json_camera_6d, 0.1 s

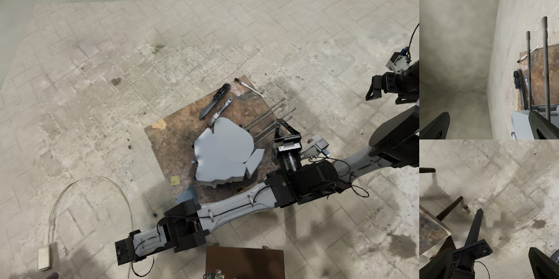R 551 -128 698, 5 32 94, 98 15 -10, 88. L 208 -27 665, -13 -87 48, 18 46 87, 92. Camera 865, -7 -33 -94
{"right": {"position": [0.551, -0.128, 0.698], "rotation": [0.169, -0.935, 0.312, 0.984, 0.145, -0.100], "gripper": 0.088}, "left": {"position": [0.208, -0.027, 0.665], "rotation": [0.976, -0.195, -0.094, 0.176, 0.459, 0.871], "gripper": 0.092}}

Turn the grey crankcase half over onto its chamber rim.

{"right": {"position": [0.551, -0.128, 0.698], "rotation": [0.170, -0.935, 0.312, 0.984, 0.145, -0.099], "gripper": 0.089}, "left": {"position": [0.209, -0.024, 0.674], "rotation": [0.981, -0.184, -0.061, 0.143, 0.472, 0.870], "gripper": 0.092}}
